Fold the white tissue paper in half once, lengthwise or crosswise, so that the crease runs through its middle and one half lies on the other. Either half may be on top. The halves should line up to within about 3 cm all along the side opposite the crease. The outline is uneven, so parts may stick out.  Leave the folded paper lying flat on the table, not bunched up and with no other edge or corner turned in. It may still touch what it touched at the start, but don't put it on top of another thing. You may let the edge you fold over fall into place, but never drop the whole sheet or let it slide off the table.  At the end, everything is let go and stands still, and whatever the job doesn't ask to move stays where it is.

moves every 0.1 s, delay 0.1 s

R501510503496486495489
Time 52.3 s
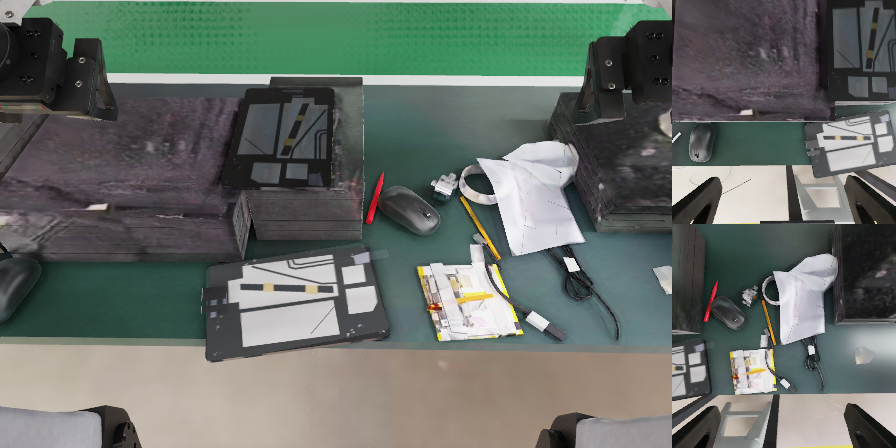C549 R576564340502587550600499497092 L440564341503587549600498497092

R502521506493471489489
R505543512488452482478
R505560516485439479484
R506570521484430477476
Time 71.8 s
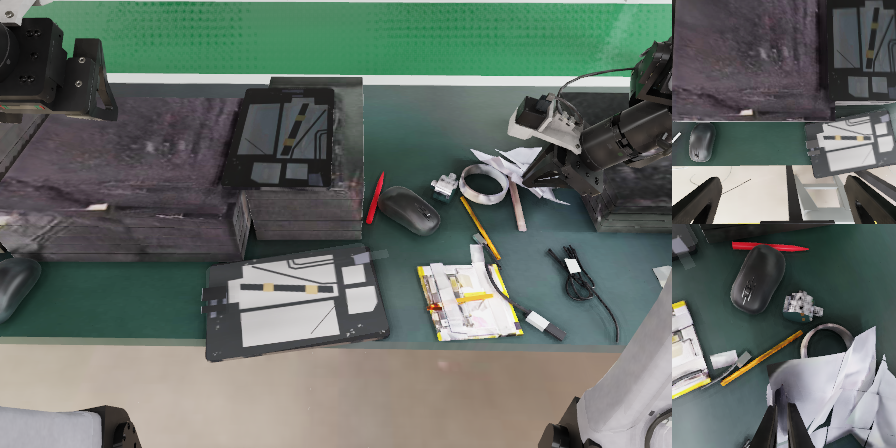C549 R576615369451582530532485594009 L439564341503587549600498497092

R502516478498479491491
R506518481500480487491
R510520483501481484491
R512522486505487480491
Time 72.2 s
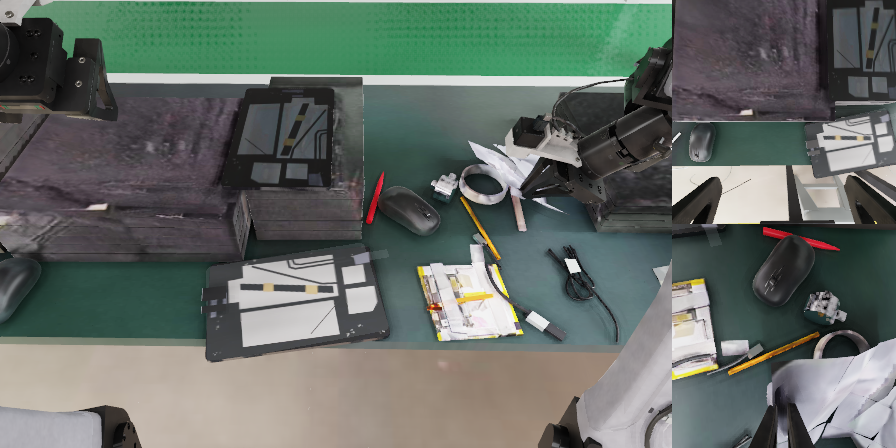C549 R576618366451584523514481597009 L439564341503587549600498497092

R513524487509491478491
R516522489513494476491
R520512496519495473491
R522508501520495470491
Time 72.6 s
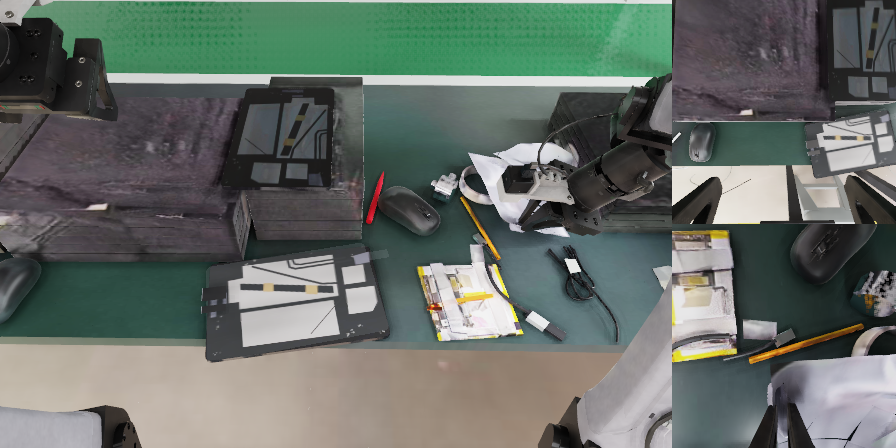C549 R577629358460589520502479598009 L439564341503587549600498497092

R522511503518496468491
R519513504515497470491
R517514505513498472491
R513509503509500477491
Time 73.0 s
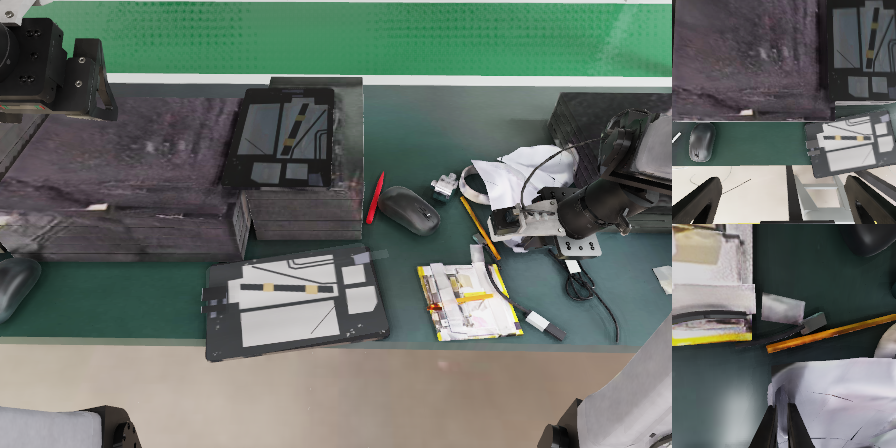C549 R579637354478593529491469595009 L439564341503587549600498497092

R509506501506500481491
R508498503505501486522
R508495503505502489522
R508493503504502491517
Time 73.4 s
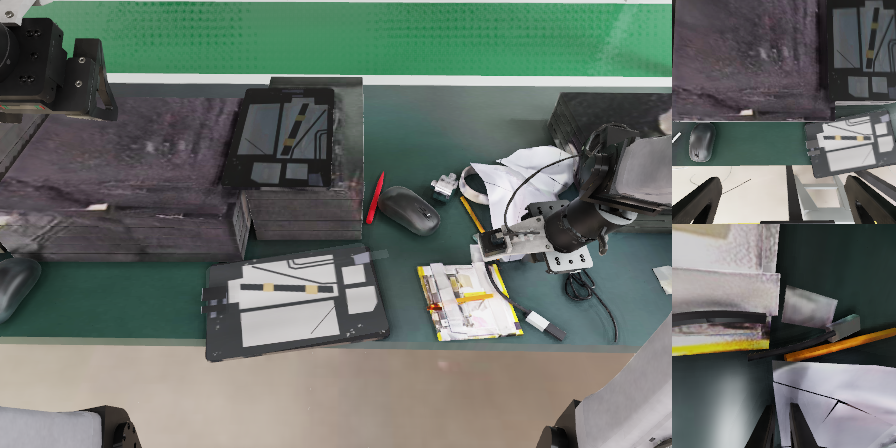C549 R580641354488594531485467593021 L439564341503587549600498497092

R506494500503502493500
R506494500502502493500
R506494499502502493500
R506492501497502491500
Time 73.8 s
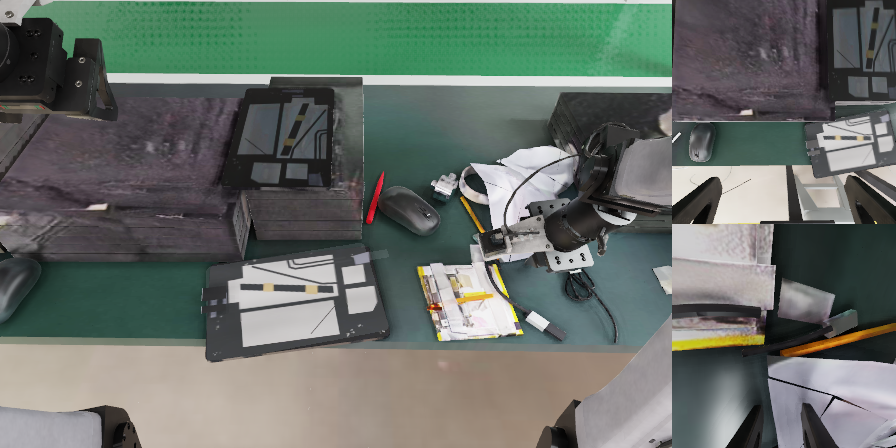C549 R580641353491594532484467593030 L439564341503587549600498497092

R506490504492501491500
R506489506486501489500
R507491505481502488500
R505502496477503490500
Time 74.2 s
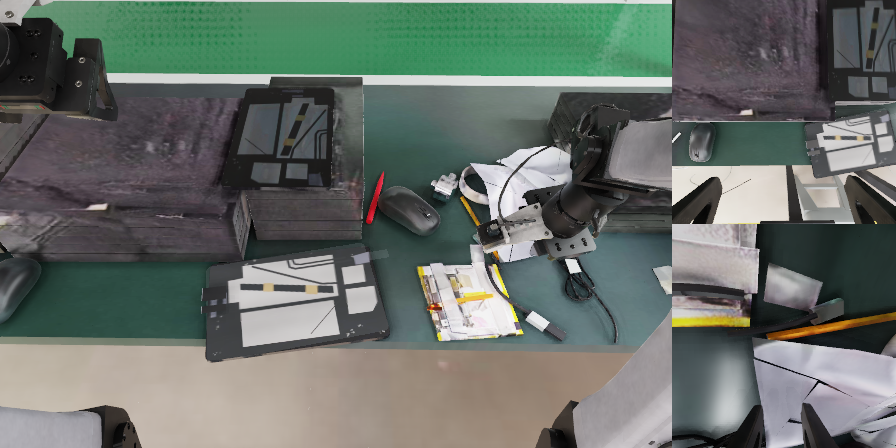C549 R582635358502596528479473594030 L439564341503587549600498497092

R504509486476504492500
R504509483481504495500
R504507485486503497500
R503506489491503498500
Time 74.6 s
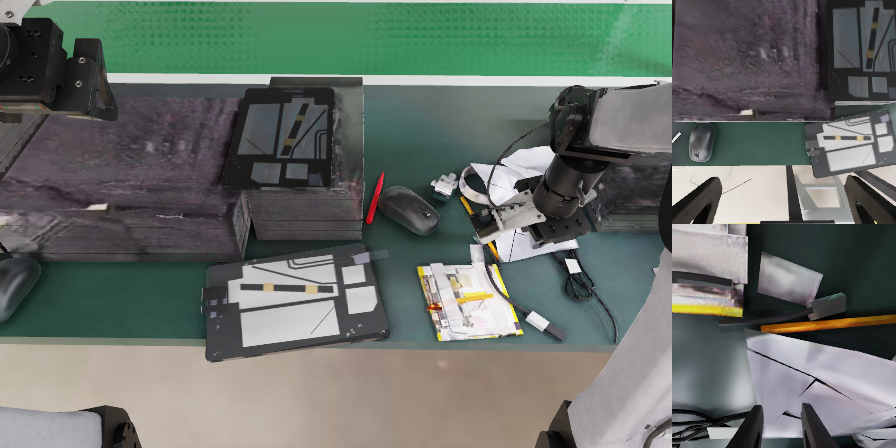C549 R582636357507599515479487597030 L439564341503587549600498497092

R501506493493502499500
R501506495494502500500
R500506496494502500500
R500505497496501500500
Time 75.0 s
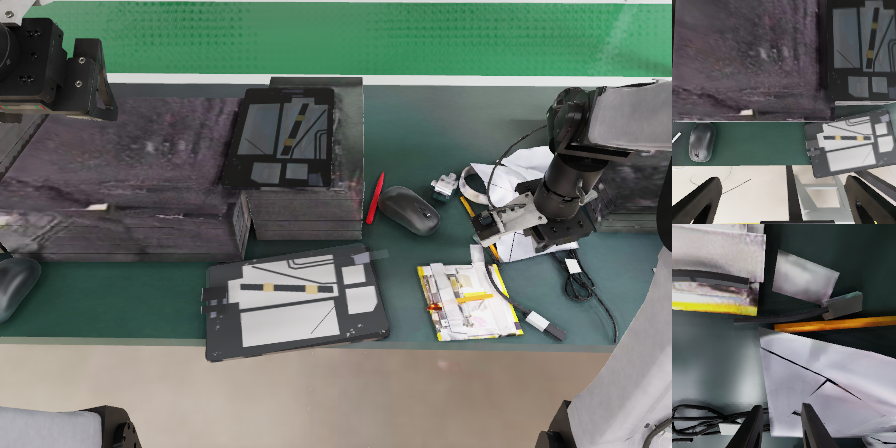C549 R582636356509599510480492598030 L439564341503587549600498497092

R500503498
hold
hold
hold
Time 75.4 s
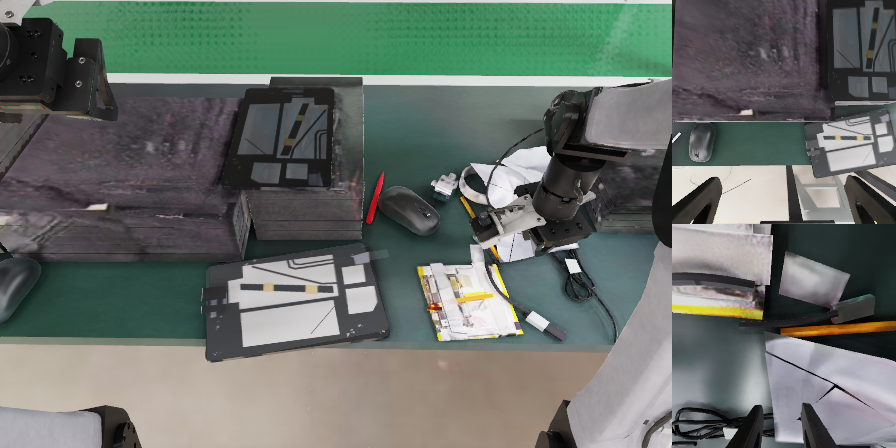C549 R582637355509599507480494598030 L439564341503587549600498497092

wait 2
R499505498
R497508495
R497512493
R496514492
R497513494
R498511498
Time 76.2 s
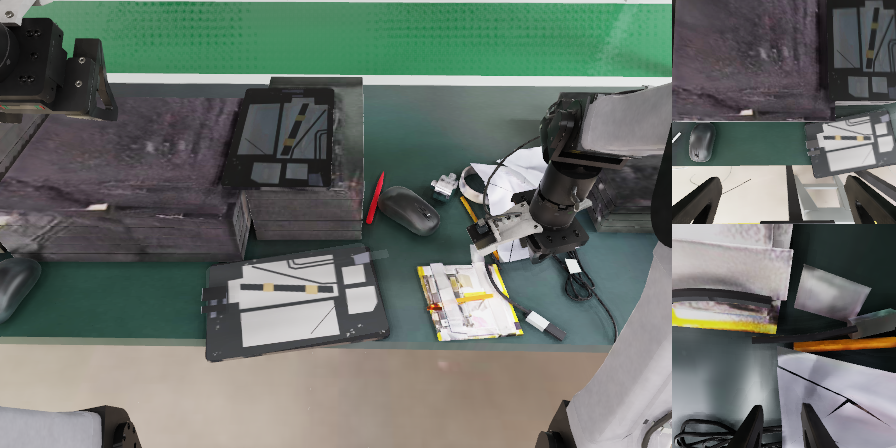C549 R581640353508600505480496598030 L439564341503587549600498497092

R499511500
R500512500
R500511500
R500510499501501500470
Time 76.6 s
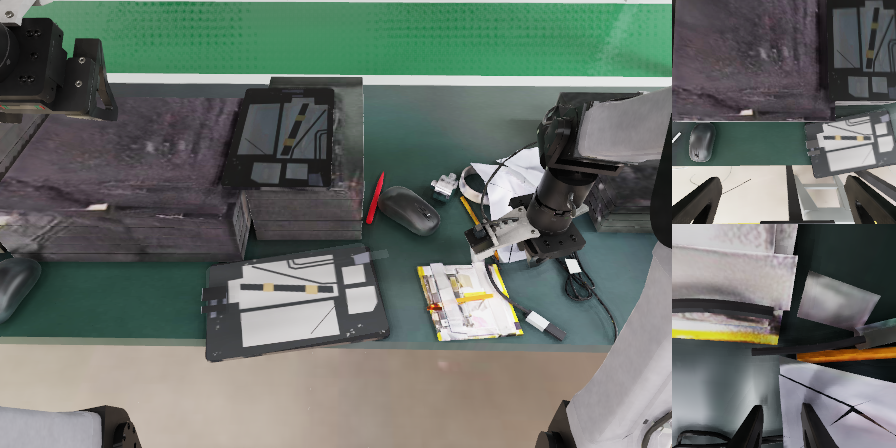C549 R581641353509599507480495598030 L439564341503587549600498497092

R500508499501501500470
R500508496499500500488
R500508496499500500491
R500507496499500500491
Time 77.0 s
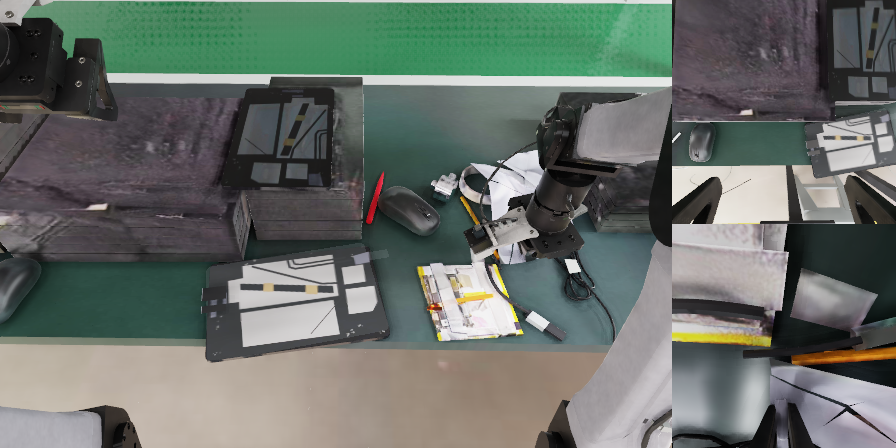C549 R581642353509599508480494598009 L439564341503587549600498497092

R500507496500500500491
R500506496
R500506496
R500506496
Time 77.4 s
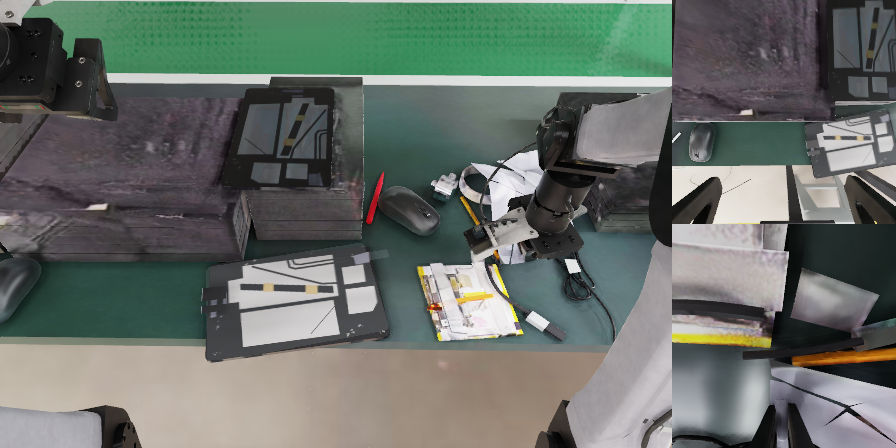C549 R581642353509599508480494598009 L439564341503587549600498497092

R499506496
R499506496
R499506496
R500506496
R500506496
R497500493497499505491
R494494490495499510491
R492486489494499517491
R489479488493499523491
R488475492495500526491
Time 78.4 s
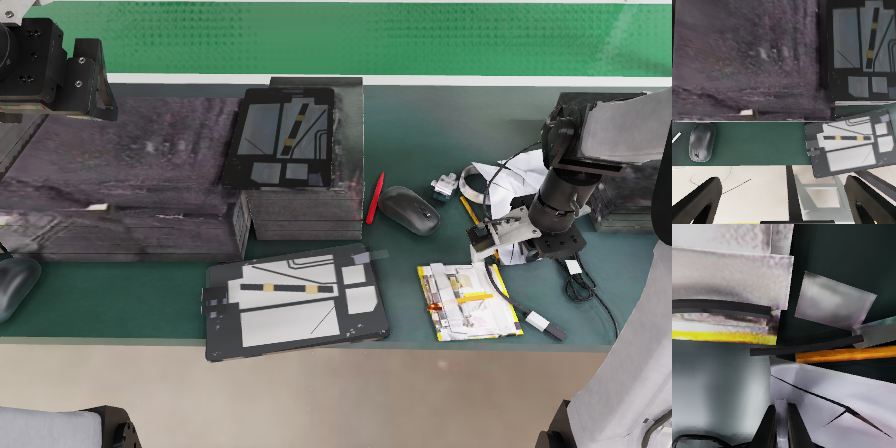C549 R581641352503600506482495598009 L439564341503587549600498497092

R485473496496501528491
R484472499497502528491
R483471502498503529491
R484468505500505528491
